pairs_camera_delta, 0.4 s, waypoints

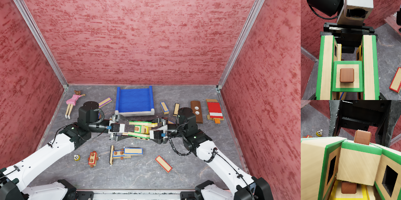R -13 130 725, -96 1 28, -2 -100 -1, 63. L -77 121 697, 97 12 20, -9 98 -15, 62. Camera 893, 0 -64 -77

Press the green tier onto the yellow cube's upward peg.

R: position x=-6 y=-1 z=-12 rotation rx=+1.7 ry=-2.3 rz=-0.8 grip=-41 | L: position x=+10 y=+3 z=+0 rotation rx=+0.3 ry=+0.0 rz=+0.2 grip=-40
